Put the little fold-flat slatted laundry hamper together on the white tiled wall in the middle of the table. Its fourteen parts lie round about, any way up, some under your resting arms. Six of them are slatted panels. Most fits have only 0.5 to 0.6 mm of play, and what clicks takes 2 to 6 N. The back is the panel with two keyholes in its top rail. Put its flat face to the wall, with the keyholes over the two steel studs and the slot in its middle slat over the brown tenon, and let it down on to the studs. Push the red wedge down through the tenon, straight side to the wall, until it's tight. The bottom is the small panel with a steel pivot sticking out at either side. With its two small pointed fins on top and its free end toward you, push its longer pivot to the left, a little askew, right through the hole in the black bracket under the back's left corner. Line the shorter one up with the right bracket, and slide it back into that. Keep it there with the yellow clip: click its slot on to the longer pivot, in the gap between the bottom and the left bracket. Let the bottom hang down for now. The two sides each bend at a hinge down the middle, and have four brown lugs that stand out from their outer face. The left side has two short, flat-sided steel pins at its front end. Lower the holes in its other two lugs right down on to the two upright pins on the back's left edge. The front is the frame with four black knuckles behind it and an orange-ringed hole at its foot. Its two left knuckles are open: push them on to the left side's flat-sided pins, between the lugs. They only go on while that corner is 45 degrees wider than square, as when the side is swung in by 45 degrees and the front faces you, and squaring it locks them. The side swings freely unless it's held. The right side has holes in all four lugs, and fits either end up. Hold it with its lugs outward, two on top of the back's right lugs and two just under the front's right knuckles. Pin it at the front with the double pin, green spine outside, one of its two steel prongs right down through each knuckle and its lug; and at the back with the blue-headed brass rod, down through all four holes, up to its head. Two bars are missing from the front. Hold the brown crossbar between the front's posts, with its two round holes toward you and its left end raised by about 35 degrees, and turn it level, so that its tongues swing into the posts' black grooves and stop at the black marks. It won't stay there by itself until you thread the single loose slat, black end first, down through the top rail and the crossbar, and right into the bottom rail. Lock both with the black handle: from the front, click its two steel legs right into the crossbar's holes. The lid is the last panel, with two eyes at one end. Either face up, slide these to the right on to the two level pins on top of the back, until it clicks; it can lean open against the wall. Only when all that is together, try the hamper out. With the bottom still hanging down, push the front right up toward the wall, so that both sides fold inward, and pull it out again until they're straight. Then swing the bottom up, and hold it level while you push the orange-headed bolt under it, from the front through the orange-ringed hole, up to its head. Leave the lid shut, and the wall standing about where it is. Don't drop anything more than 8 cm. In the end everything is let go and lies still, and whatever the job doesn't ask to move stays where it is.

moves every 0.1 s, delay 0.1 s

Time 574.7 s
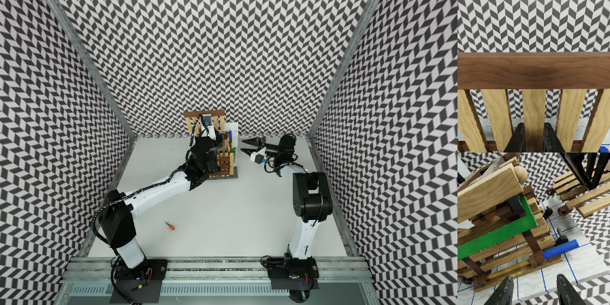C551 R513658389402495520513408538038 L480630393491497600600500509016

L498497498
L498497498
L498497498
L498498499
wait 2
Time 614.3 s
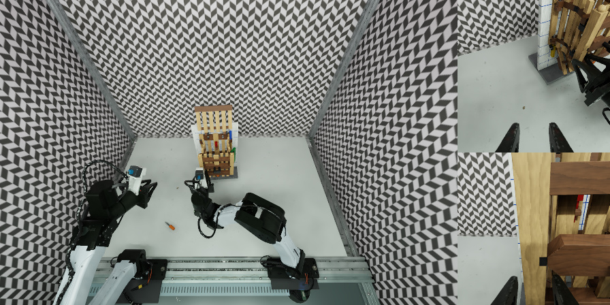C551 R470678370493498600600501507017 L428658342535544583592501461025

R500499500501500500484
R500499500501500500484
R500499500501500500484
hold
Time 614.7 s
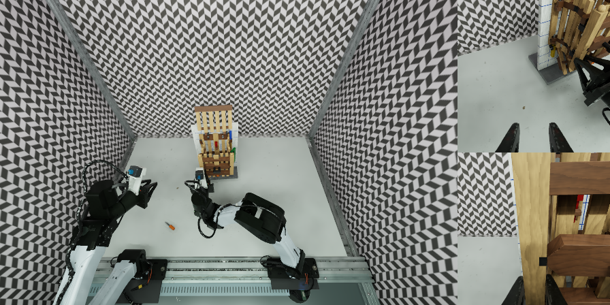C551 R470678370493498600600501507017 L428658342535544583592501461025

hold
hold
hold
R500500510499499499490
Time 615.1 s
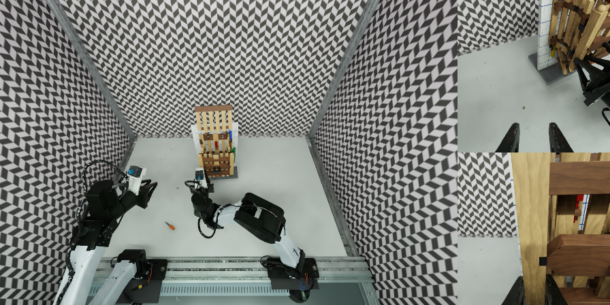C551 R470678370493497600600501507017 L428658342535544583592501461025

R499500519
R499499527
R499499530
R498500520
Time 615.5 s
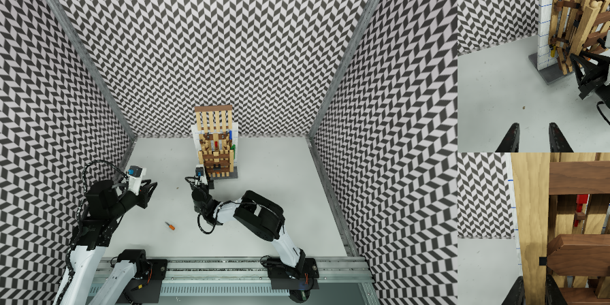C551 R471678377494498600600501506017 L428658342535544583592501461025

R496500515
R495500513
R495500513
R495499512
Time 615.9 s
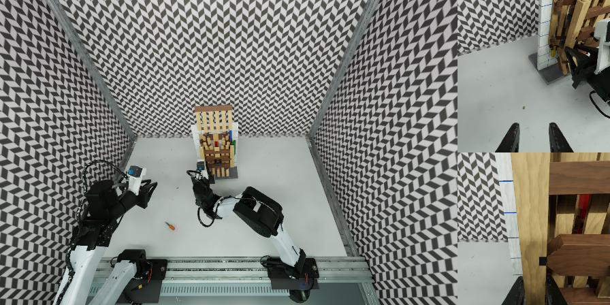C551 R470678382493498600600501507017 L428658342535544583592501461025

R497499511
R497499510
R497499507
R498498507
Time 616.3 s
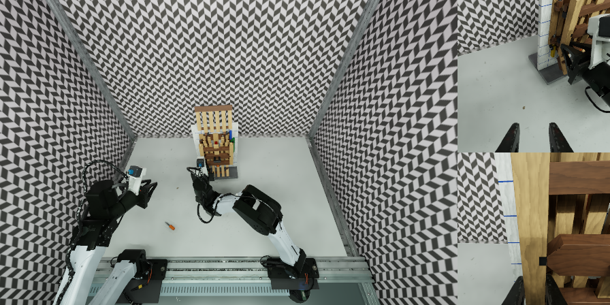C551 R470678385493498600600501507017 L428658342535544583592501461025

R498498508
R499498508
R499498506
R499498503
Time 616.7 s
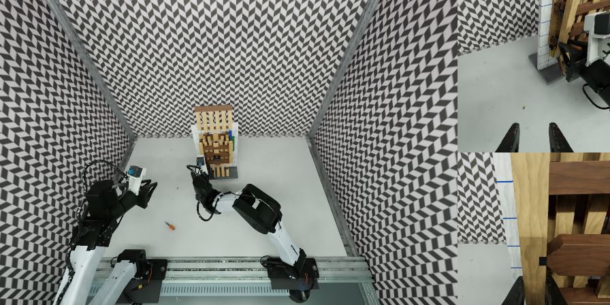C551 R469678387493498600600501507017 L428658342535544583592501461025

R499498502
R499498502
R499498502
R499498502
R499498502
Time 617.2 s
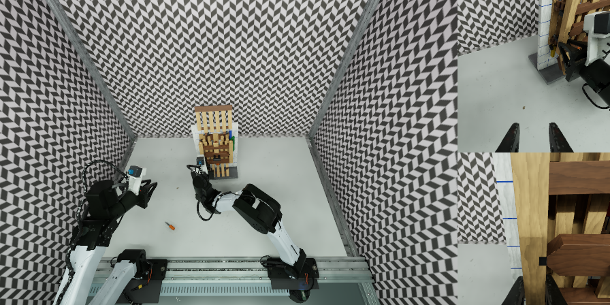C551 R469678387493498600600501507017 L428658342535544583592501461025

R500498502
R500498502
R500498502
R500498502
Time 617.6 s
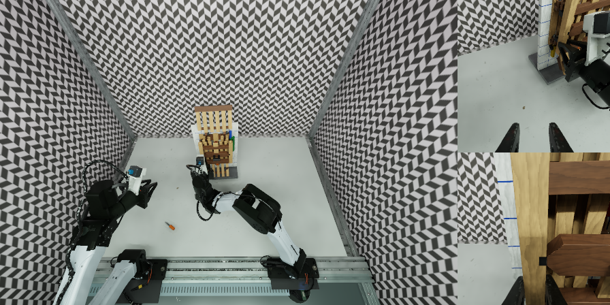C551 R469678387493499600600501507017 L428658342535544583592501461025

R500498502
R501498502
R501498502
R501498502
R500498489
R500499476
R501500466
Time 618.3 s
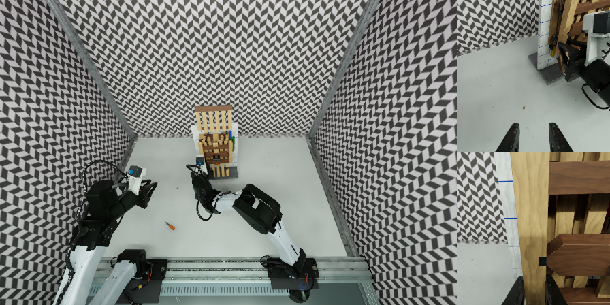C551 R469678387492499600600501508017 L428658342535544583592501461025

R505501461
R504501463499500500490
R506501469
R510501475499503499490
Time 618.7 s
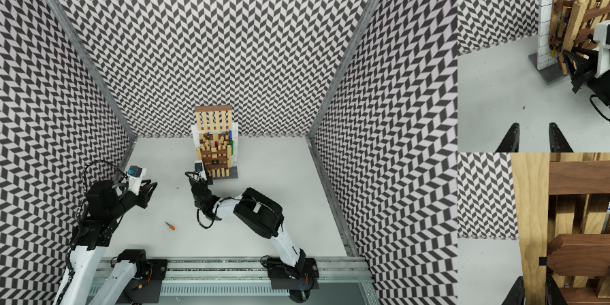C551 R467678378488499599599501512017 L428658342535544583592501461025

R511501477499504500490
R510501478499504500490
R509501479499504500490
R509501481500503500490
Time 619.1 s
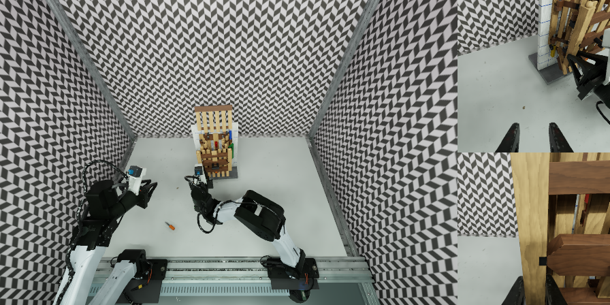C551 R468678374489499599599501511017 L428658342535544583592501461025

R509501481500503500490
R509500481500503500490
R508500481499503499490
R508500484499503499490
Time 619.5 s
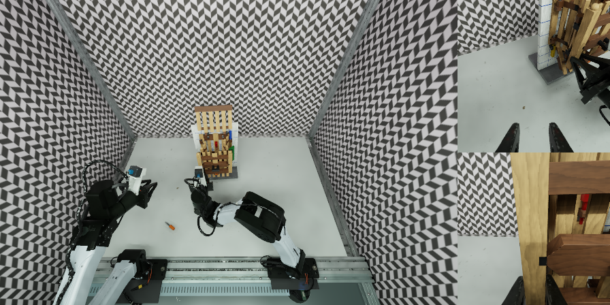C551 R468678371490498599599502510017 L428658342535544583592501461025

R508500486499503499490
R508500489499503499490
R508500489
R508500489
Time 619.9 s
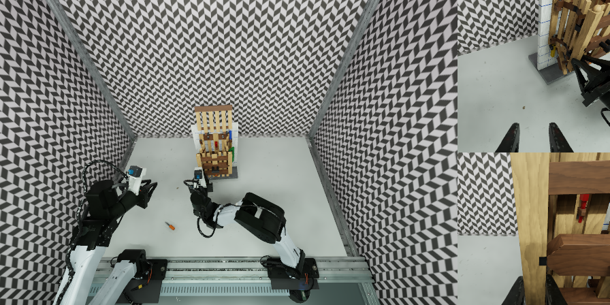C551 R468678371490498600600502510017 L428658342535544583592501461025

R508500489
R506500491
R504500494
R502500497
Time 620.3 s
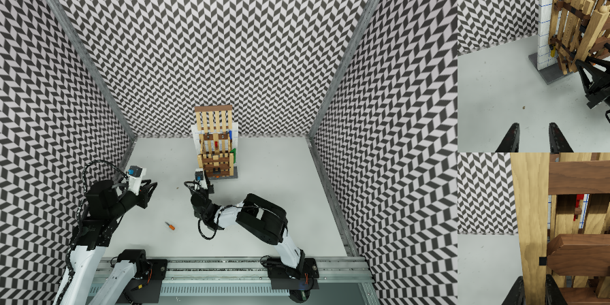C551 R470678369492499600600501508017 L428658342535544583592501461025

R501500497
R501500497
R501500497
R501500498
R501500498
R501500498
R501500498
R501500498
R501500498
R501500498
R501500500500500500514
R502500503500500500510
R500500502500499500508
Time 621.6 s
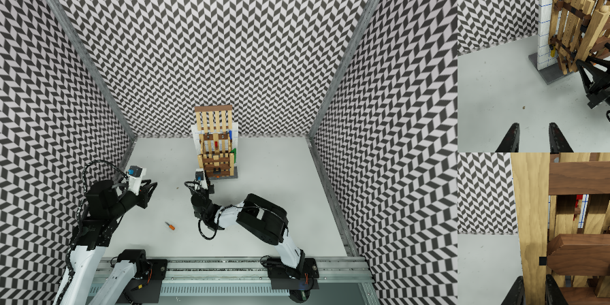C551 R471679368492500600600500508028 L428658342535544583592501461025

R498498503
R499498499
R499498494
R500497489
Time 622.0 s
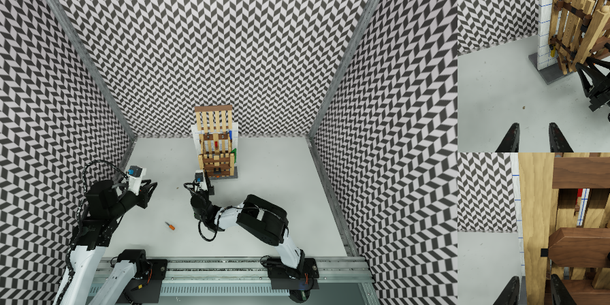C551 R470679366492500600600499508027 L428658342535544583592501461025

R500496489
R501495491
R502494495502500503500
R502494499502500503500
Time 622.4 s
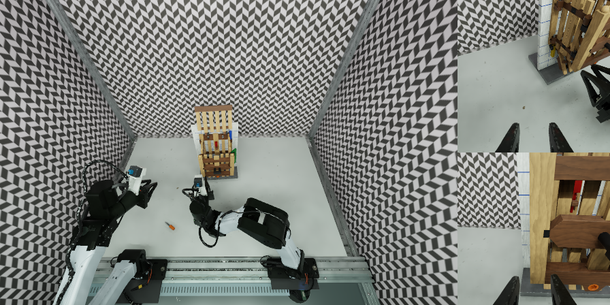C551 R470680361491501600600498509027 L428658342535544583592501461025

R501494499502500503500
R501494498501499504500
R500494496501499504500
R500494497501499504500
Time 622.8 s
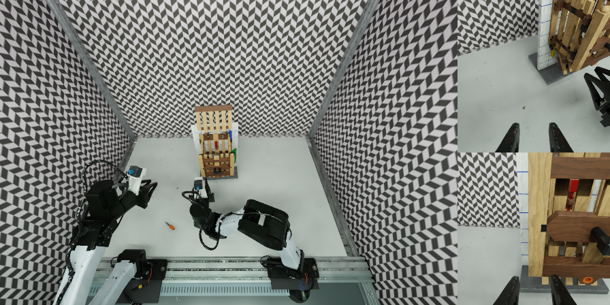C551 R471680359492501600600497508027 L428658342535544583592501461025

R499495500501499504500
R500496503501499503500
R500496505501499504500
R500496505501499504500
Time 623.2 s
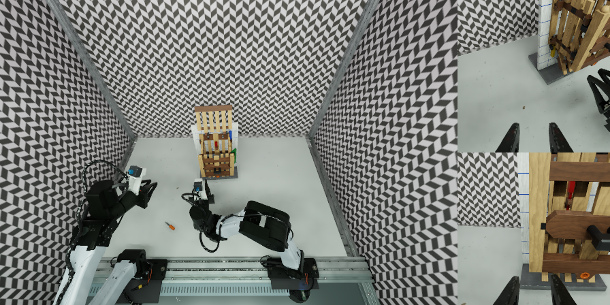C551 R471680357492501600600497508027 L428658342535544583592501461025

R499495505501499504500
R499495505501499504500
R499495505501499504500
R498496504501499503500
R498497503
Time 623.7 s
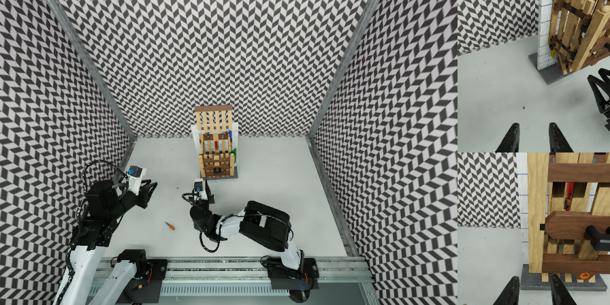C551 R471679357492500600600499508027 L428658342535544583592501461025

R498498503
R498498502
R498499502
R498499501
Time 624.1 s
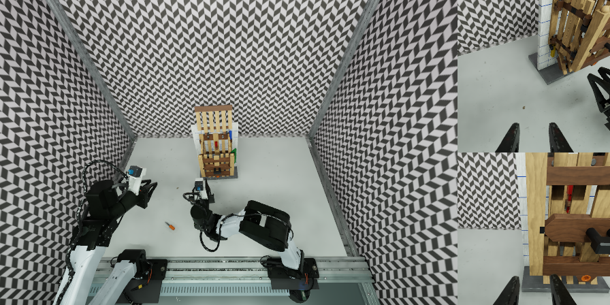C551 R471679358491499600600500509027 L428658342535544583592501461025

hold
hold
hold
hold
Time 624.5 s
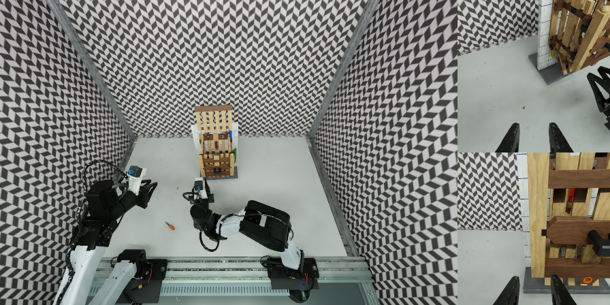C551 R471678358491499600600501509027 L428658342535544583592501461025

hold
R500502500
R500502500
hold
R496489495500495498500 L505519490490506510518
R492476490499490497500 L510539480480511521518
R495452485499484498500 L518550466473523533510
R501433482499480500500 L522554456470531542500
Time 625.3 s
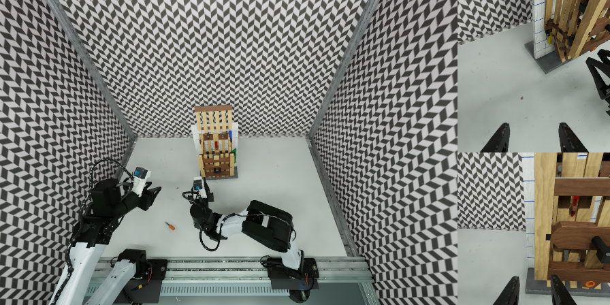C551 R469672357485499599599500515027 L432666338536560571587507450043

R510431478497475498500 L516547450474537546500
R513442474495471494500 L509540448478540547500
R524467471490466487500 L498531451483541547500
R531486468487462483500 L493523455486543547500
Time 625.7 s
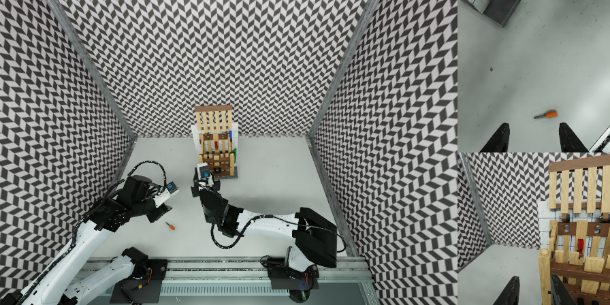C551 R476640350461495592592508539027 L441679324526589538550521416043

R545514465480462479500 L489518463490545546500
R553534462475463478500 L486514469492547545500
R557557465471470478500 L489515480496548543500
R558570468469476479500 L494515489499550540500
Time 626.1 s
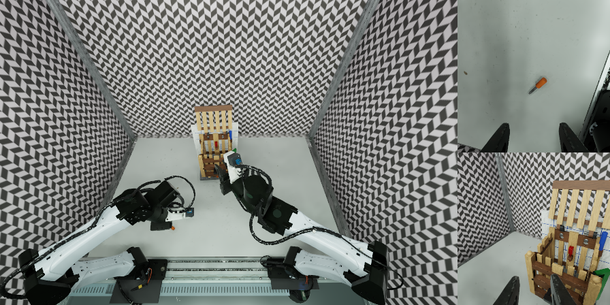C551 R499632345438510578579505562027 L443685315499598521494521402043

R555574474470484482500 L499531501501548535500
R554571478472491485500 L502546511502545532500
R553562483478497487500 L494557513501531523500
R554553488484502489500 L489558514500519516500
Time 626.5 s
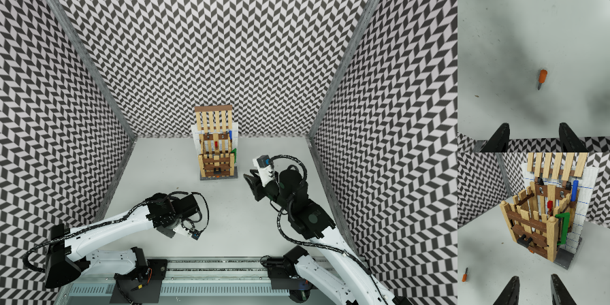C551 R522646342440535572579510560027 L444699315478594524448509415043

R555543493491508489500 L483543509499508509500
R555536497496511489500 L479532504498502508500
R542526498499510490500 L484517500498501506500
R532519499501509492500 L488509498498502505500
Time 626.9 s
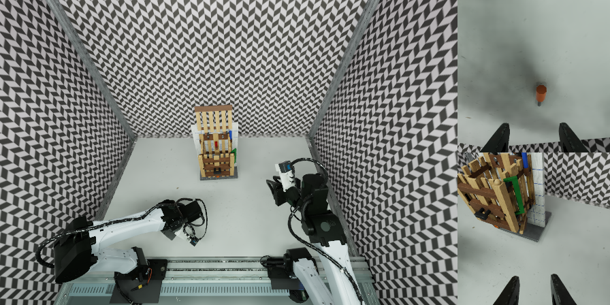C551 R544654343459541581590505543027 L440711317472593523444504417043

R514516499500503494500 L492503497499502504500
R505514498499500496500 L491503496498501505500
R500511499498498498500 L490502495498501505500
R499511499 L489502495498501505500
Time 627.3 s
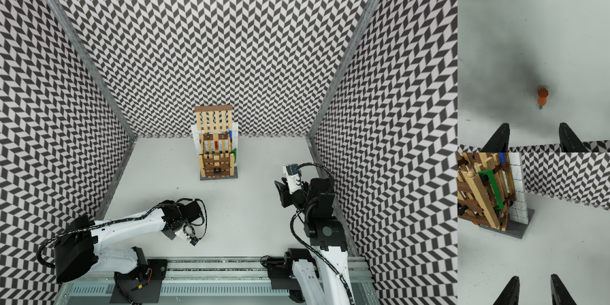C551 R547655342463542583592500540027 L440711318473593524443505418043

R498511499 L490502495498501505500
R498511499 L492501496498501504500
R498509499 L494500497499501503500
R498506499 L496500498
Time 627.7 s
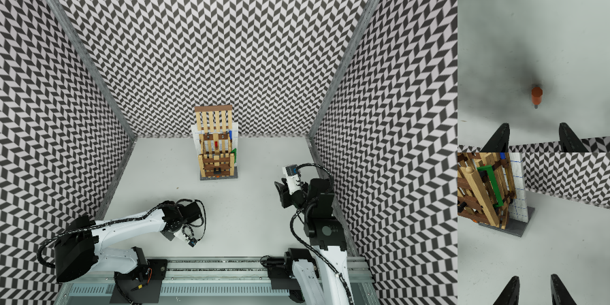C551 R547657342463543582591501541027 L438712317470593523442502418043

R499503500 L498500499
hold
hold
hold
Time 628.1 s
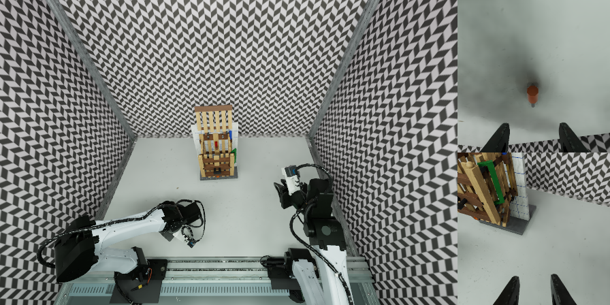C551 R547658342462544582591501542027 L437712317469592523442501418043

hold
L499509502
L496516504
L495521506
L499515507
L503512509502500498500
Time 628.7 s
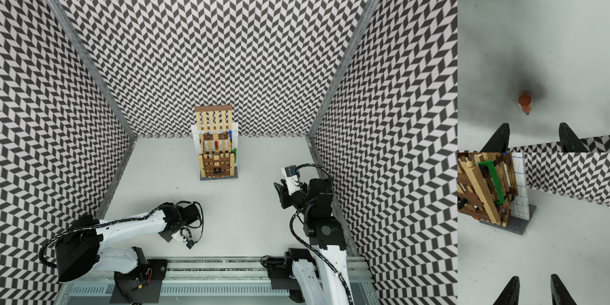C551 R547658342462544582591501542027 L434717317467592521442498418043

L503511508503500497500
L501512507
L501509506
L502508507
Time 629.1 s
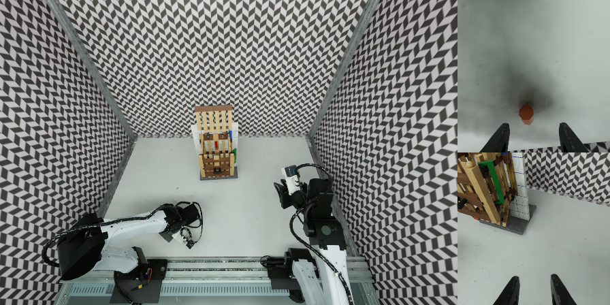C551 R547658342462544582591501542027 L434720317468592522442499419043

L502508507
L500510506
L500510505
L501507505
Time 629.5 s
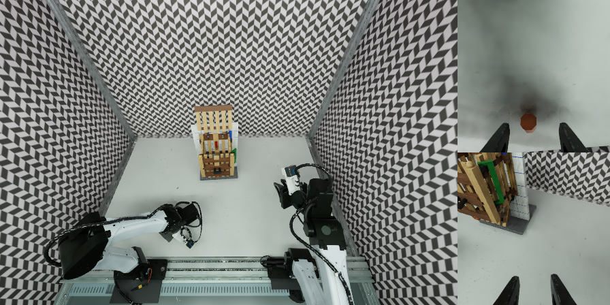C551 R547658342462544582591501542027 L433722318468592522442500419043

L502504505
L503502504
L502502503
L502501503
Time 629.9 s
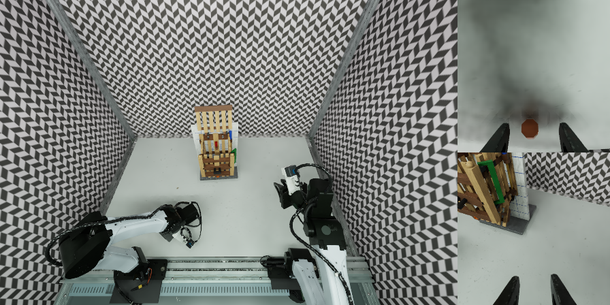C551 R547658342462544582591501542027 L434723319469592523442500419043

L501501502
L501501502
hold
hold
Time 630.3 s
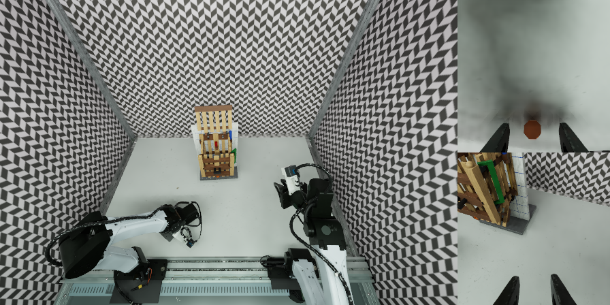C551 R547658342462544582591501542027 L434723319469592524442502419043

hold
L500500500500500500460
L500500500499500501460
L500500500499500501479
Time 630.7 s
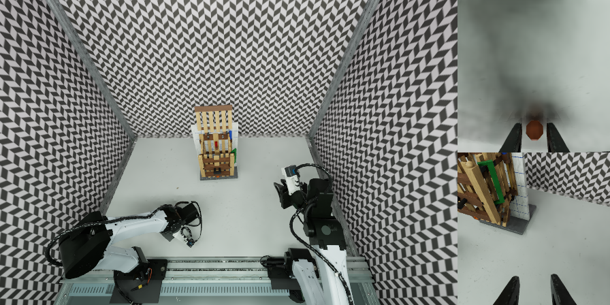C551 R547658342462544582591501542027 L434723320469592524442502419012

L500500500499500500489
L500500499499500500489
L501500499499500500489
hold
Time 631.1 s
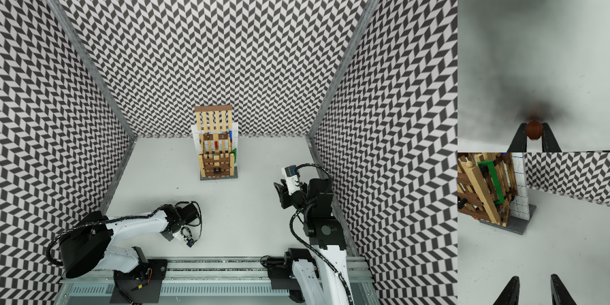C551 R547658342462544582591501542027 L434723320469592524442501419012

hold
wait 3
R496501502499500502500 L494487494497500503490
R492502504498500503500 L487473488495500507490
R488503509496501507500 L492457491496501504490
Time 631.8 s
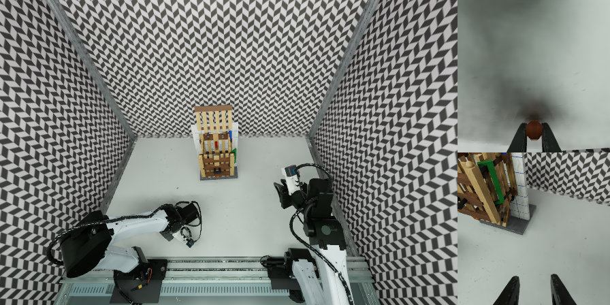C551 R546658342461544581591502542027 L432721319465591521442497419012

R485503514495502510500 L499445496499502499490
R481506516493502513500 L528437511510508483490
R476508517492502514500 L553434521520515469490
R471510515491501513500 L579452530527520459490
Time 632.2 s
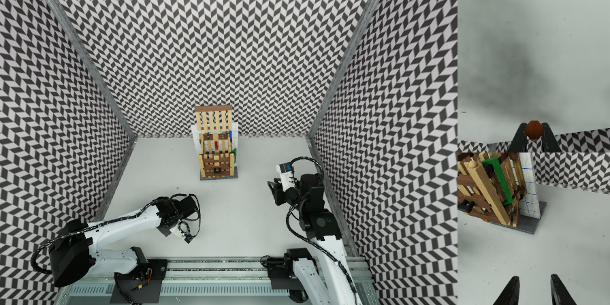C551 R539662346455548575589516543027 L439703322479593530438511422012

R468510514491500513500 L598470536531523453490
R467511512491501512500 L598487532529522456490
R466512510490501512500 L592492525527521459490
R466513507490501511500 L585481518527520459490
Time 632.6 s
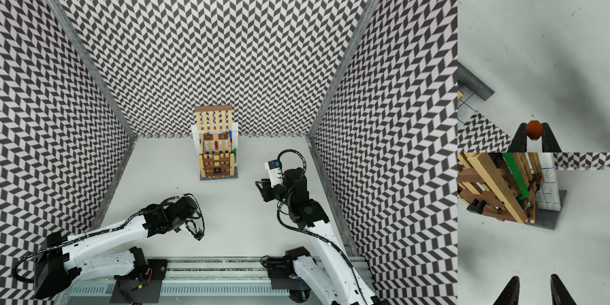C551 R527670349447553565584532543027 L461703328519584551434550443012

R466512505491501510500 L581470515527520458490
R468512502492501508500 L572461509527520458490
R469513500492500507500 L565455505527520458490
R473512499492500505500 L556446500528521458490
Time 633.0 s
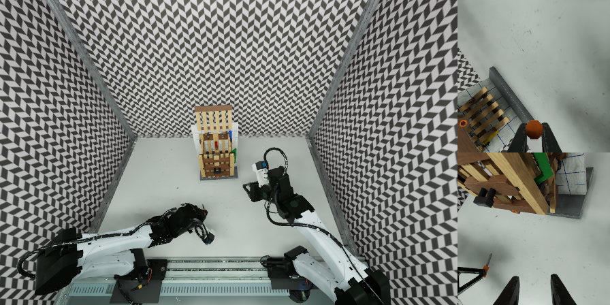C551 R516676348440557556580543541027 L478704330551563559445576466012

R475512498493500504500 L549439498528522459490
R478511497494500503500 L540437507527521463490
R480509497496500503500 L533438517526520467490
R484507498497501503500 L521451535520513476490
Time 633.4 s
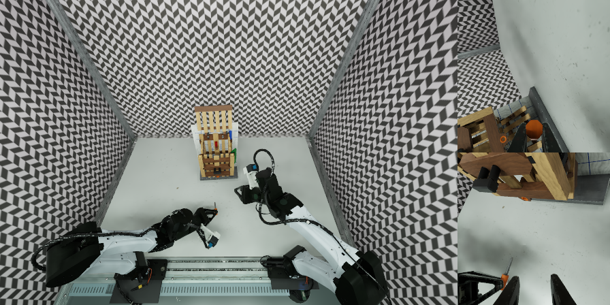C551 R508681345437561549578549539027 L488699333574537556462592489012

R486506499497502502500 L513465542514509484490
R489503500498502502500 L508468542510504488490
R491501501 L506467539509501490490
R495499502 L506469522508501491490
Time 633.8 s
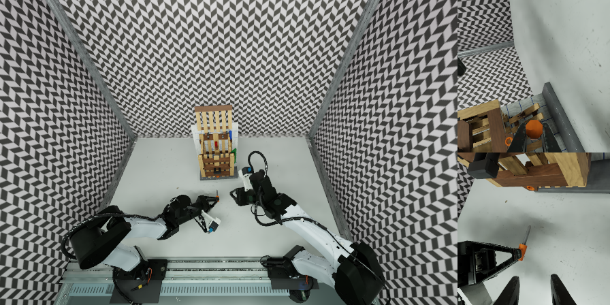C551 R504684344436562546577552537027 L488698347576531557467594493012

R497498503 L506473509508502492490
R499498503 L507476502507503493490
R499498503 L507477501507503493490
R499499503 L506478502506502493490
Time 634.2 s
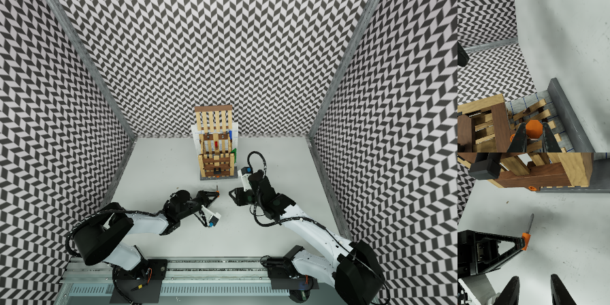C551 R503684344436561546577552537027 L488697349577530556468595494012

R499499502 L506478503506501493490
R500499502 L505479503506501494490
L504483503505500495490
L503488502503500497490
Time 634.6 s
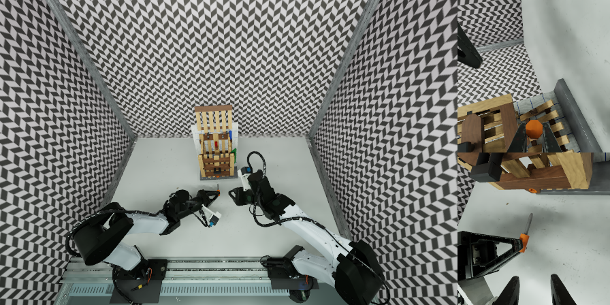C551 R503684345437561548577552537027 L489693350579524557472596498012

L501493500
L500497500
hold
hold
